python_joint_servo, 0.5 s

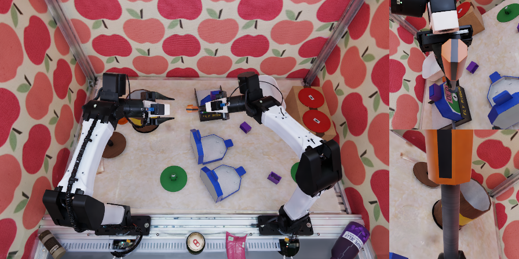R joints 24 100 83 -19 -56 -67, 358 10 275, 7 94 -34, 82 14 56, 9. L joints -7 79 83 -48 59 79, 304 120 348, 25 -90 -37, -81 2 -59, 58. Camera -141 50 963, 51 -1 -86, 0 -100 1
right.servo_j([0.422, 1.740, 1.452, -0.335, -0.974, -1.177])
right.gripper.move(0.009)
left.servo_j([-0.126, 1.372, 1.440, -0.841, 1.023, 1.386])
left.gripper.move(0.058)

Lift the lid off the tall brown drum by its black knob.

right.servo_j([0.422, 1.740, 1.452, -0.343, -0.974, -1.177])
right.gripper.move(0.000)
left.servo_j([-0.128, 1.354, 1.422, -0.820, 1.045, 1.387])
